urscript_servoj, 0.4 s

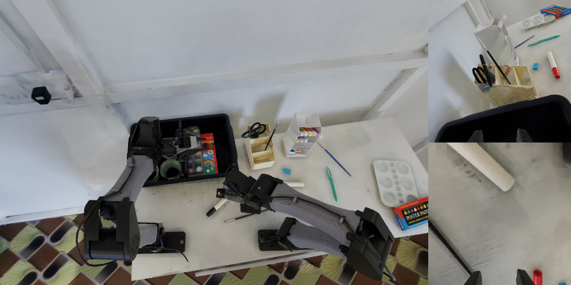R joints 53 63 41 -58 13 -30, 137 -100 81, 25 -1 -97, 96 -13 25, 30. L joints -3 77 45 -8 73 63, 287 57 214, 17 -96 -21, -92 -8 -39, 29. Camera -89 15 900, 49 0 -87, -2 -100 -2
servoj([0.9210, 1.1011, 0.7104, -1.0180, 0.2192, -0.5275]) # right
rq_move(171) # right
servoj([-0.0586, 1.3488, 0.7916, -0.1445, 1.2672, 1.0988]) # left
rq_move(173) # left

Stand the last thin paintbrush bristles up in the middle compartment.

servoj([1.0461, 1.2302, 0.7475, -1.1131, 0.1556, -0.6198]) # right
rq_move(168) # right
rq_move(174) # left
